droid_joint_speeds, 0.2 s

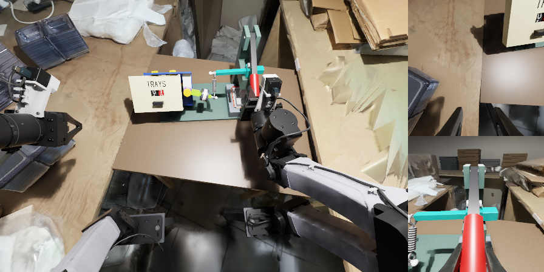R joints 18 72 17 53 17 0, 360 -165 185, 100 1 -6, 1 -100 0, 24. L joints 32 65 71 -70 20 36, 241 317 226, 52 -7 -85, -14 -99 0, 38. Camera 32 10 599, 41 -4 -91, -6 -100 1

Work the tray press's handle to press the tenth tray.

[0.00, -0.21, 0.18, -0.65, 0.00, 0.07, 1.00, 0.00, 0.00, 0.00, 0.00, 0.00, 0.00, 0.59]
